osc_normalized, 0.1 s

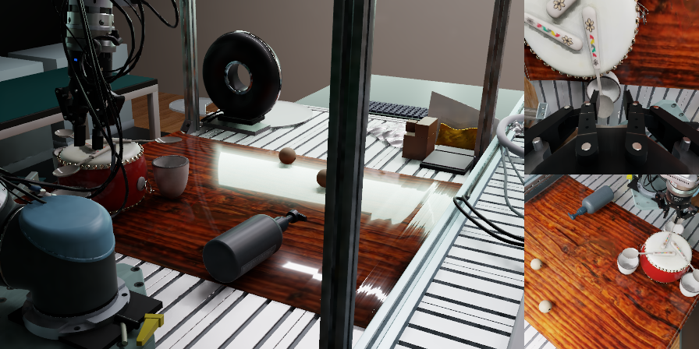R 242 193 162, -17 0 -99, 8 -100 -1, 35. Camera -516 -587 507, 81 45 -37, 49 -87 0

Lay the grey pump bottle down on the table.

[0.000, 0.000, 0.000, -0.005, -0.002, 0.003, -0.70]
